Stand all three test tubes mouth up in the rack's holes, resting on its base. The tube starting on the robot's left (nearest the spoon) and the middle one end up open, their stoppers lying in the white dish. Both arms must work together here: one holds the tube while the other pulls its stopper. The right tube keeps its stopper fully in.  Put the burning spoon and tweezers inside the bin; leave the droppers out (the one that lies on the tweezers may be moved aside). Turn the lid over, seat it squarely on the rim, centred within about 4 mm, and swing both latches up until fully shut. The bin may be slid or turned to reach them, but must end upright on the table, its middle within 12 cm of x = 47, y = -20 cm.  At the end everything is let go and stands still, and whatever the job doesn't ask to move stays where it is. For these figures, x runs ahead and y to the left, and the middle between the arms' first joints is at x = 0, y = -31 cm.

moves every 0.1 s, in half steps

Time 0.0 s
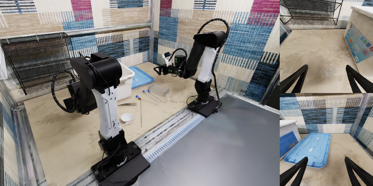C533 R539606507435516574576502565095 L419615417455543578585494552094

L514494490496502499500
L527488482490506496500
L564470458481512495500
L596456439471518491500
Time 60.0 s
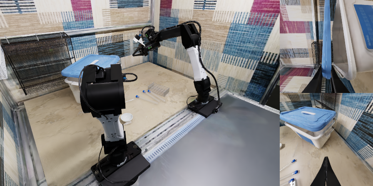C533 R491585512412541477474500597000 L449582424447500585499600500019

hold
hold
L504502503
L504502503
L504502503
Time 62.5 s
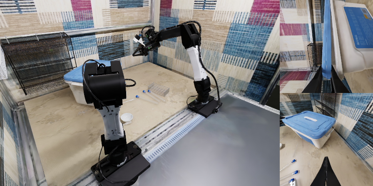C533 R491585512412541477474500597000 L448589424451503587500600496019

L504500487
L504500487
L504496490
L503496494
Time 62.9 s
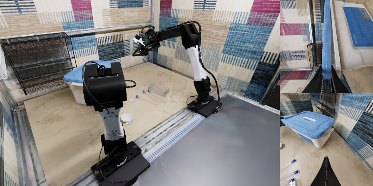C533 R491585512412541477474500597000 L448590423451503587500600496019

L501496496
hold
hold
hold
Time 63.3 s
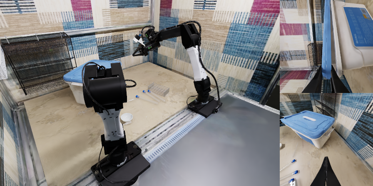C533 R491585512412541477474500597000 L448589423451503587500600497019

hold
hold
hold
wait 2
L500506500496500499490
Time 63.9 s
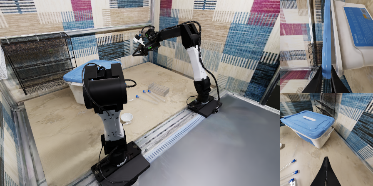C533 R491585512412541477474500597000 L448589423451503587500600496019

L500506498
L500506500496500499514
L500502500
L500502500498500500507
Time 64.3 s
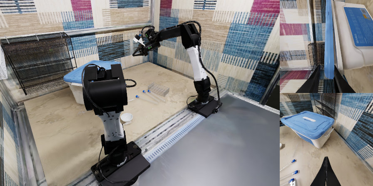C533 R491585512412541477474500597000 L448588422451503587500600497030

L500504502496500499495
L505508493
L511510482494500499500
L515512470494498499500
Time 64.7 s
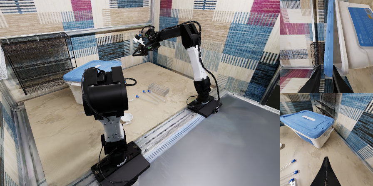C533 R491585512412541477474500597000 L449585421452499587499600500027

L520528463490498498500
L522540455484498497500
L525542447482498497500
L512546453484498487500
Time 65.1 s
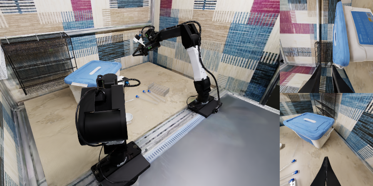C533 R491585512412541477474500597000 L454580413452494588499600507027

L498564463479500478500
R484510501499500506500 L468586476477506454493
R467518503496496510500 L449598479479512432493
R424542505492492521500 L436604481488522403490
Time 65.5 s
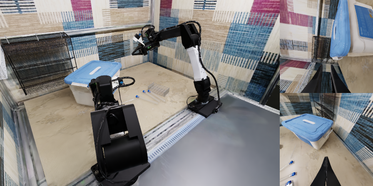C533 R489583513410538478475497597000 L445584406448501586516598508019

R388574503485484528500 L443600490500534382493
R355598506480480537500 L450590506516542367492
R343596506479478543500 L462592522526548358495
R355568508482480548500 L476582536542546361495
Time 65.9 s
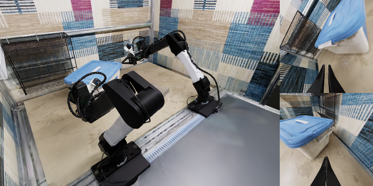C533 R467602514408523468468503595000 L429599403460524589570570513008

R369538508487480551500 L478554545554540371500
R406508502493484541500 L482524546557532394500
R437496500495486532500 L477504541553524412500
R473492493495490519500 L485488528543518438496
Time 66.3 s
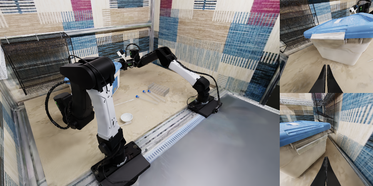C533 R451607516408504462462500592000 L423608409481517597597518516002

R489494494496494511500 L493488519530514454500
R499508494495496503500 L503492509517512470500
R499518494 L504504503507508481500
R499524496 L504516499501506484500
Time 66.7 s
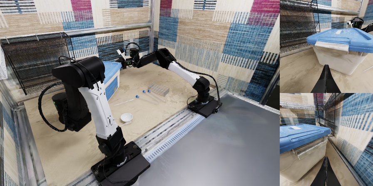C533 R450604516408500460460498592000 L422603411487506599599506513000

R499524496 L504526499496504485500
R498524498 L502532498494502485500
R498522498 L502534498494502487500
R498512498 L502530498494502489500
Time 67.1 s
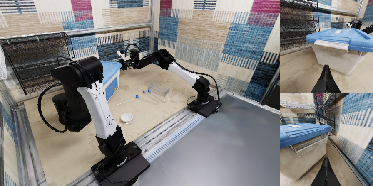C533 R450607516408500460460500592000 L422605411488507599599503512000

L502518498495502493500
R498496498 L500510498
R498496498 L500508500
R500496500 L500504500
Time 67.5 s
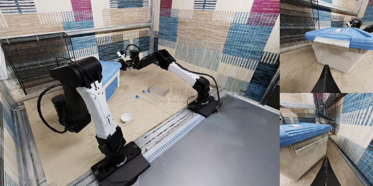C533 R450607515409500459459501591000 L422607411489509599599500511000

R500496500
R500496502
R500496502
R500496502
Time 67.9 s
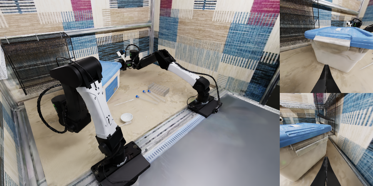C533 R450607515409500459459500591000 L423607411489510599599499511000

hold
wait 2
R498500488 L502498512
R494500473 L506498523
R492502454 L507498540
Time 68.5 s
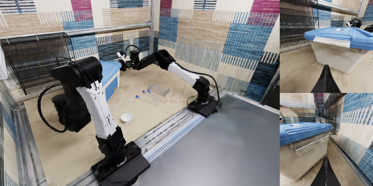C533 R450610513409501459459502591000 L423607413489509599599501511000

R488490439 L510502550
R487462445505502507500 L504504547
R487436457510504512500 L498508538501492496500
R493426483512506514500 L492510521499490494500
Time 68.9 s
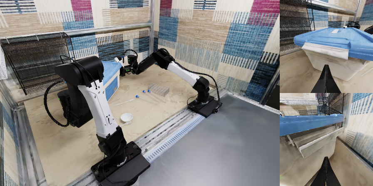C533 R448615503410503457457506590000 L425606420492509599600502508000

R500436498510506512500 L490508509501492494500
R503448507507506509500 L491504503501492496500
R505460507505506505500 L494504501
R505452509505506505500 L494492501
